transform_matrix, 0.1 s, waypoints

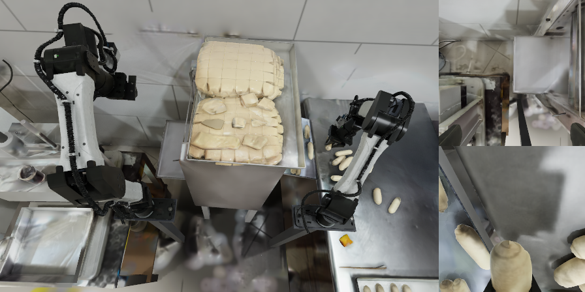R 360 -436 69, -4 24 -97, -29 -93 -22, 21. L 273 363 487, 45 2 -89, 1 -100 -2, 94. Camera -183 43 1047, 46 2 -89, 5 -100 0
right matrix: 0.955 -0.292 -0.045 0.360 -0.274 -0.932 0.239 -0.436 -0.112 -0.216 -0.970 0.069; gripper: 0.021
left matrix: 0.892 0.014 0.451 0.273 0.006 -1.000 0.020 0.363 0.451 -0.016 -0.892 0.487; gripper: 0.094

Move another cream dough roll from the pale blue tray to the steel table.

right matrix: 0.954 -0.299 -0.015 0.339 -0.292 -0.942 0.165 -0.485 -0.063 -0.154 -0.986 0.079; gripper: 0.020
left matrix: 0.892 0.014 0.451 0.273 0.005 -1.000 0.020 0.363 0.452 -0.015 -0.892 0.487
